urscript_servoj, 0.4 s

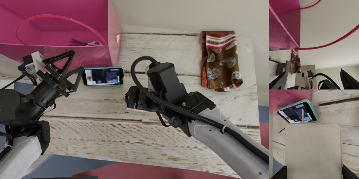R joints 29 90 57 -23 -14 39, 304 16 114, 32 51 -80, 8 -85 -52, 80. L joints 9 77 23 59 49 -90, 358 193 236, 82 -57 6, -9 -3 100, 91. Camera 103 16 701, 37 2 -93, 5 -100 0
servoj([0.5001, 1.5661, 0.9980, -0.4061, -0.2468, 0.6767]) # right
rq_move(32) # right
servoj([0.1614, 1.3429, 0.3999, 1.0259, 0.8621, -1.5654]) # left
rq_move(2) # left

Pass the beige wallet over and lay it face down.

servoj([0.6077, 1.6743, 1.0946, -0.5484, 0.1351, 0.6133]) # right
rq_move(79) # right
servoj([0.1621, 1.3528, 0.4052, 1.0158, 0.8628, -1.5709]) # left
rq_move(0) # left
